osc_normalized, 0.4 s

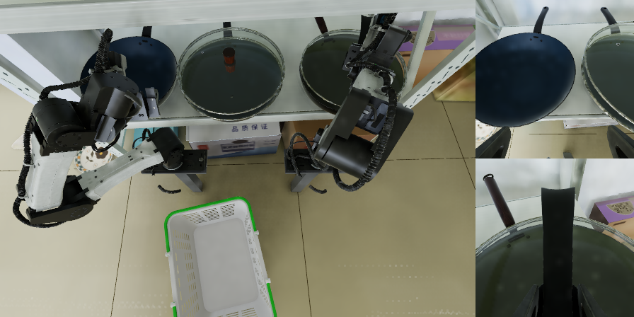R 299 -349 516, 83 -20 -52, -24 -97 -1, 39. L 106 275 596, 82 3 -57, 2 -100 -2, 94. Camera -249 -4 1082, 35 4 -94, 1 -100 -4

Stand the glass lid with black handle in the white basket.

[-0.009, 0.009, 0.066, 0.001, -0.009, -0.001, 1.00, 0.000, 0.000, 0.000, 0.000, 0.000, 0.000, -1.00]
